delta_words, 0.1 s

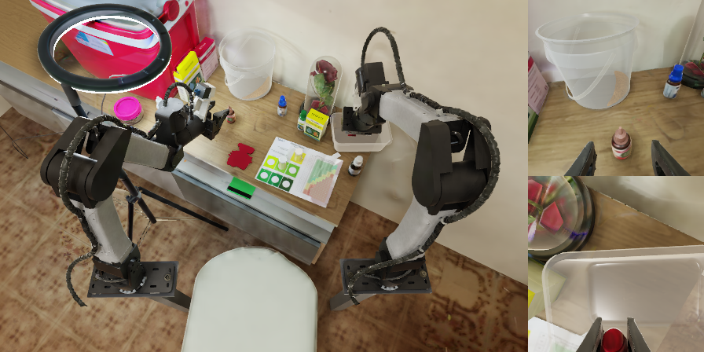R 240 759 541, -4 93 35, 100 7 -6, 22. L -135 726 590, 56 28 78, 81 2 -59, 48. Camera 827, -1 89 46, 100 1 0

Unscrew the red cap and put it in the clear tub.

R right 5 down 22 away 12 tipnear 2 cw 4 tipright 3 close 22 L right 31 up 14 near 5 tipnear 2 tipleft 1
